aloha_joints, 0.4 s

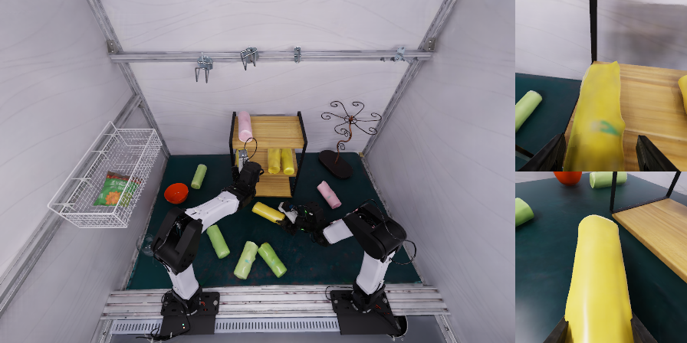R joints 29 106 31 46 -29 -14, 319 -34 47, 44 79 -42, 87 -49 -1, 44. L joints -34 101 70 7 -38 -17, 473 115 226, 94 12 -31, 13 -99 2, 62. Camera -133 60 892, 65 0 -76, -1 -100 -1
[-0.588, 1.762, 1.217, 0.128, -0.665, -0.301, 0.67, 0.511, 1.858, 0.547, 0.805, -0.498, -0.250, 0.48]

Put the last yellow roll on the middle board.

[-0.677, 1.599, 1.044, 0.093, -0.733, -0.334, 0.70, 0.530, 1.558, 0.609, 0.469, -0.440, -0.213, 0.00]
